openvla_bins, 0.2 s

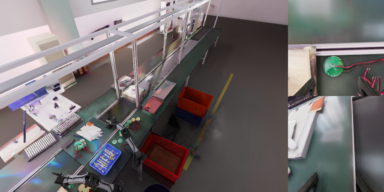R -536 446 2010, -84 29 46, 37 -30 88, 59. L -782 884 1407, -38 48 79, 56 -56 61, 71. Camera 1705, 0 -74 -68

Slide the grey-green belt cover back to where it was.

119 143 112 126 123 123 159 128 128 128 128 128 128 196
